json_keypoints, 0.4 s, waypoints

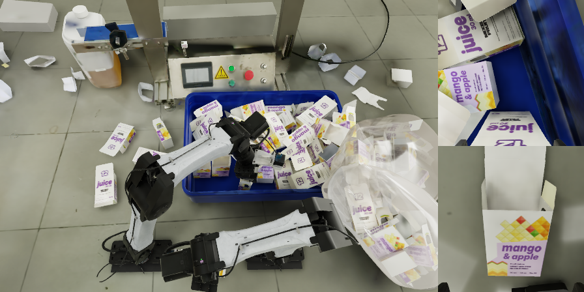R -42 -4 106, 0 0 -100, 99 -14 0, 94. L 228 -162 143, -14 -44 -89, -96 28 1, 63. Camera -87 -17 875, 49 -3 -87, -2 -100 2
{"right": {"points": [-41.9, -3.5, 225.5, -98.6, 4.3, 105.7, 14.0, -12.2, 105.3]}, "left": {"points": [244.8, -109.1, 249.7, 188.2, -150.3, 143.7, 268.3, -173.7, 142.9]}}

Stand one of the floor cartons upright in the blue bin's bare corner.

{"right": {"points": [-39.1, -15.4, 171.0, -95.1, 2.4, 51.7, 17.8, -17.2, 50.8]}, "left": {"points": [245.5, -109.3, 255.0, 190.3, -151.1, 148.9, 269.1, -172.2, 147.5]}}
